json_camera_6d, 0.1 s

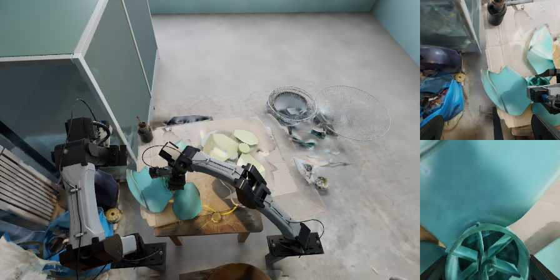R -168 181 995, -40 53 75, -10 -84 54, 78. L -342 60 789, -3 11 99, 100 -6 3, 92. Camera 987, -1 -56 -83
{"right": {"position": [-0.168, 0.181, 0.995], "rotation": [-0.913, -0.140, -0.382, -0.098, -0.835, 0.541], "gripper": 0.078}, "left": {"position": [-0.342, 0.060, 0.789], "rotation": [-0.062, -0.992, 0.110, 0.998, -0.059, 0.034], "gripper": 0.092}}

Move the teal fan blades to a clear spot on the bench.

{"right": {"position": [-0.168, 0.185, 0.998], "rotation": [-0.915, -0.140, -0.379, -0.098, -0.834, 0.543], "gripper": 0.037}, "left": {"position": [-0.342, 0.060, 0.789], "rotation": [-0.062, -0.992, 0.109, 0.998, -0.059, 0.034], "gripper": 0.092}}
